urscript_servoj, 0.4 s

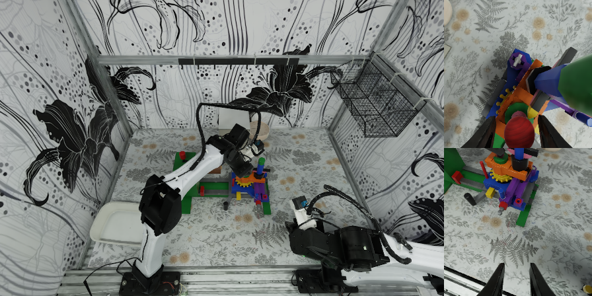R joints 81 43 48 -70 39 54, 129 -168 201, 68 23 -70, 31 -95 -1, 30. L joints -39 117 108 -54 14 19, 366 -40 171, 23 -45 -86, -89 -46 1, 45. Camera -125 60 884, 64 -1 -77, -1 -100 0
servoj([1.4139, 0.7549, 0.8432, -1.2191, 0.6742, 0.9378]) # right
rq_move(174) # right
servoj([-0.6723, 2.0374, 1.8922, -0.9406, 0.2489, 0.3361]) # left
rq_move(133) # left

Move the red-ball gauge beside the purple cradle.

servoj([1.4139, 0.7549, 0.8432, -1.2178, 0.6742, 0.9378]) # right
rq_move(177) # right
servoj([-0.6762, 2.0364, 1.9331, -0.9805, 0.2479, 0.3326]) # left
rq_move(222) # left
